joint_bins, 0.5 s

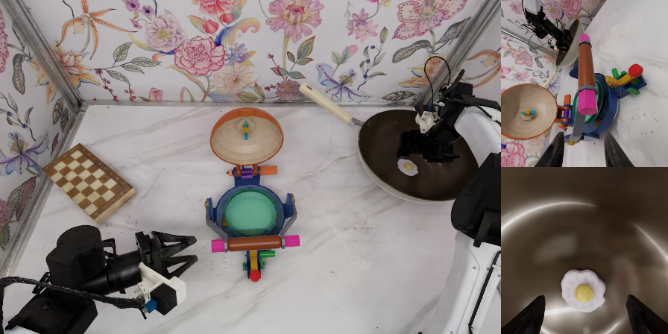R joints -17 138 122 -58 -2 -7, 508 -459 49, 26 -6 -96, -17 -98 1, 80. L joints -16 47 12 12 46 76, 206 116 142, 41 -87 -27, -57 -1 -82, 39. Camera 8 8 696, 58 -1 -81, 0 -100 1

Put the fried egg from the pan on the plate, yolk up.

128 128 127 127 129 128 213 128 128 128 128 128 128 107
